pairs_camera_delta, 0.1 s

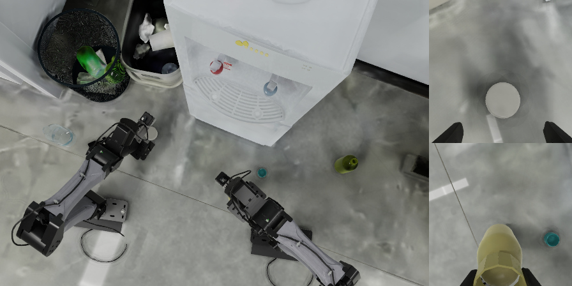R 72 158 1272, -24 -9 97, 66 -74 9, 40. L -232 -24 1391, 32 -28 91, 78 62 -9, 75. Camera 1447, 0 -14 -99

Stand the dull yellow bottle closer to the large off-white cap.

R: position x=-4 y=-1 z=+10 rotation rx=+0.4 ry=-0.9 rz=+0.2 grip=-40 | L: position x=+10 y=-14 z=+13 rotation rx=+2.9 ry=+1.5 rz=-0.6 grip=+1
